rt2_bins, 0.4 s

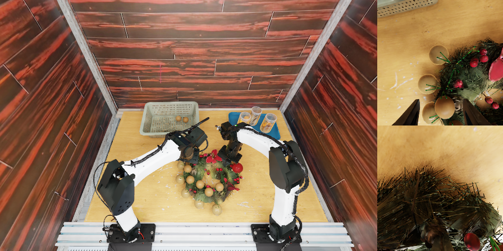R 296 -126 67, -18 15 -97, -61 -79 -1, 0. L 298 66 147, 38 -4 -92, -18 -98 -4, 56. Camera -126 55 892, 64 1 -77, 0 -100 -1

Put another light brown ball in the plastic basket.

0 128 128 128 128 128 128 253 118 126 109 127 130 128 101
